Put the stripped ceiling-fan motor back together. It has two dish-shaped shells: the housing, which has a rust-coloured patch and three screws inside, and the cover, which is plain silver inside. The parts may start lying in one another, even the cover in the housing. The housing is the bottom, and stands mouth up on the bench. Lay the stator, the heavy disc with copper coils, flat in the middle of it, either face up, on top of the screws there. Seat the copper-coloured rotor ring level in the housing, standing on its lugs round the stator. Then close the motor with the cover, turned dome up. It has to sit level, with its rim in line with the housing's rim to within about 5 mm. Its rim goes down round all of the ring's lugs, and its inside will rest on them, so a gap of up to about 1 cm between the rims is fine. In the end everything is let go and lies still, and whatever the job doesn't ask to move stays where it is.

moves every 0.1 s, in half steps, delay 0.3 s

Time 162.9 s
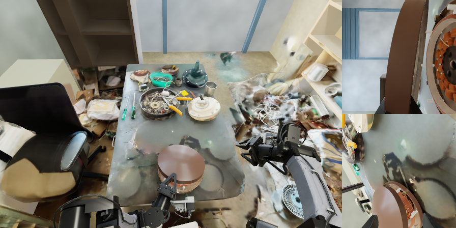C549 R576661341453572551547570446051 L507672317541501591501600498019

L498508498
L496506498
L496506498
L498504498
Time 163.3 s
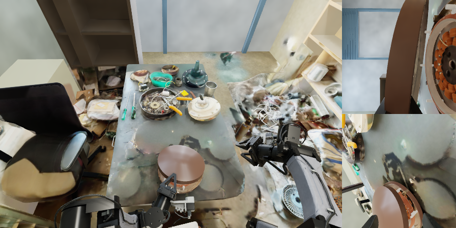C549 R576661341453572551547570446051 L507673317541501591501600498019

hold
hold
hold
L500508498498500502514
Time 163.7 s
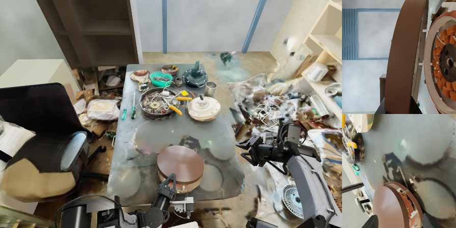C549 R576661341453572551547570446051 L506673317541502591500600498019

L498516498496500502509
L498528496492500504513
L496544494486500509500
L496558494483500513508
L496570494481502517506
L496574494481502519505
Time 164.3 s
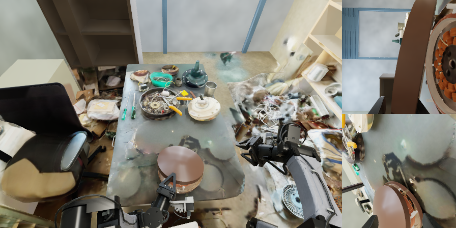C549 R576661341453572551547570446051 L506673317541501591503600498031

L496580494481502521500
L496584494481502523500
L498584496481502523500
L496582496483502523500
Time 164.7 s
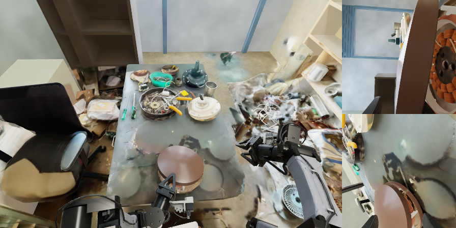C549 R576661341453572551547570446051 L506675317541503591505600494039

L496580496483502523500
L496568498485502521500
L496554498487500519500
L496544498489500516500
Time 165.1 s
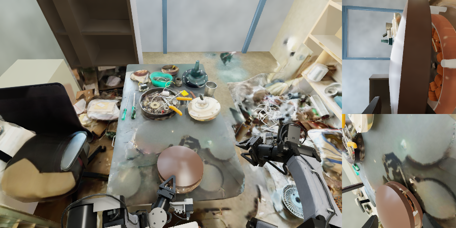C549 R576661341453572551547570446051 L506681317542509590502599489040

L496540498491500516500
L490538490491500516500
L487536479491500516500
L480530465493500516500
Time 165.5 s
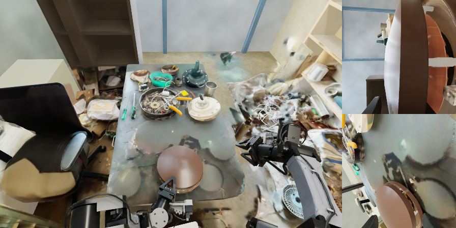C549 R576661341453572551547570446051 L506684317542513590500599486040

L474522455493500516500
L470520463495498518500
L467514472495496516500
L467506480497492512500
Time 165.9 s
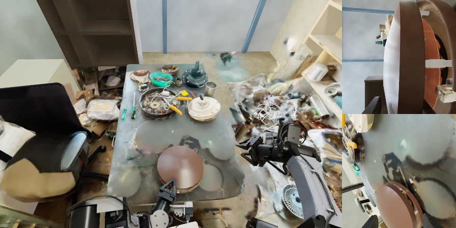C549 R576661341453572551547570446051 L507685314544514589500599484040

L467506480499492512500
L467508482499492514500
L465518486499492518500
L463520486499492520500
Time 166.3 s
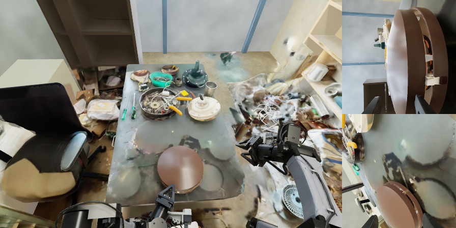C549 R576661341453572551547570446051 L506685308546515587499599483040

L465520486499492520500
L464520490499492522500
L466522496499492522500
L468526500499492522500
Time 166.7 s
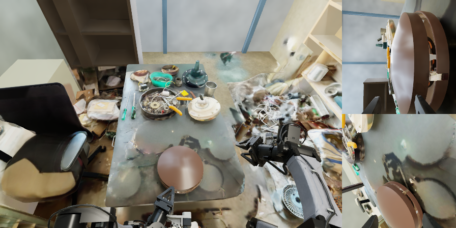C549 R576661341453572551547570446051 L505683306546514587501599483040

L470528501499492522500
L472530501501492522500
L472528501501494520500
L476524501501494520500
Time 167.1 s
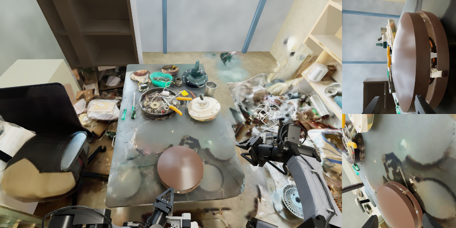C549 R576661341453572551547570446051 L504682305546515588501598483040

L482522501499496518500
L490516500499498514500
L494512500500500510500
L496510500500500508500
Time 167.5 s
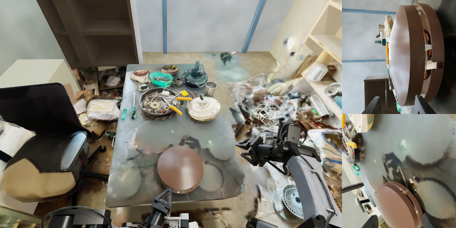C549 R576661341453572551547570446051 L502684305543516589498599483040

L498506500
hold
hold
hold
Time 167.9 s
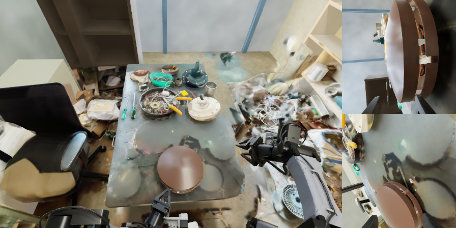C549 R576661341453572551547570446051 L501685305542519589493598483040

hold
L497472488500500498511
L491444476500500498511
L486422467500500498516
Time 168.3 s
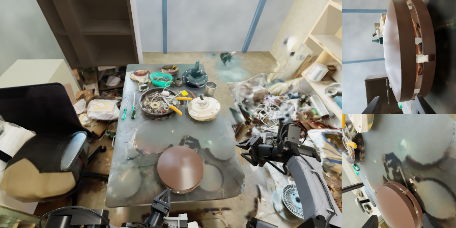C549 R576661341453572551547570446051 L500686305541519589492598483040

L480422467500498502510
L479434469500496510515
L479438469501494514510
L483464481501494514505
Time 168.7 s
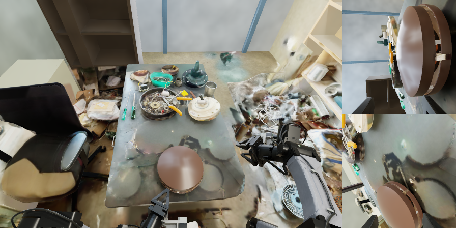C549 R576661341453572551547570446051 L499675300544517588498598483058

L486490495501494514500
L488508505501494514500
L496506504502496510500
hold
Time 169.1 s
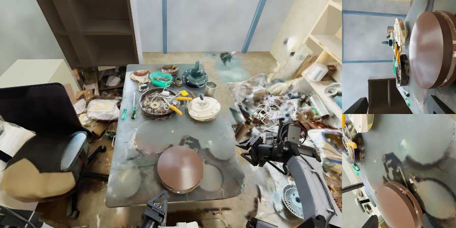C549 R576661341453572551547570446051 L498664295545517588499598482069

L504494502
L506492502
L506494502
hold
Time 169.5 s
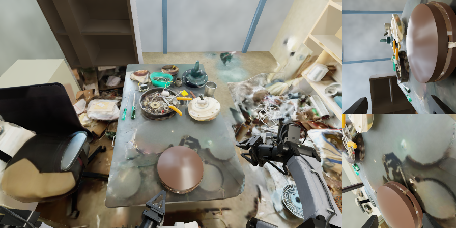C549 R576661341453572551547570446051 L496666295542519589493598483069

hold
hold
hold
hold
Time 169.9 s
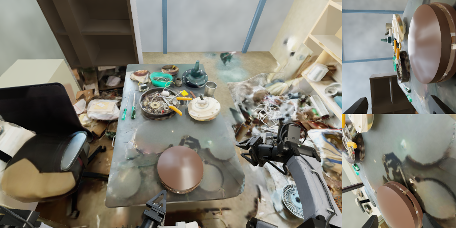C549 R576661341453572551547570446051 L497665295542519589493598483069

hold
hold
hold
hold
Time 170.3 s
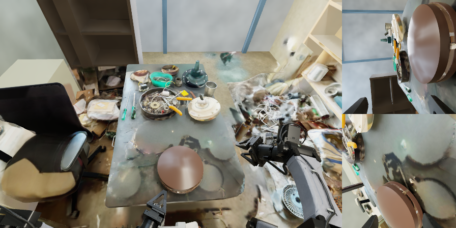C549 R576661341453572551547570446051 L497666295542519589493598483069

hold
hold
hold
hold
